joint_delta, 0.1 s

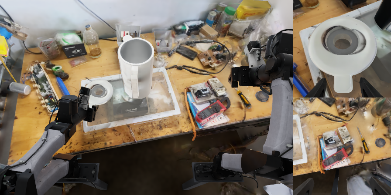R joints -13 77 100 -84 -4 -12, 278 -355 317, 47 -2 -88, 1 -100 3, 92. L joints -8 56 20 -5 7 5, 282 253 90, 73 -22 -65, -30 -96 0, 57. Camera -127 9 903, 49 -1 -87, -1 -100 1

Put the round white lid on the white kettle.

L500501501497501500460
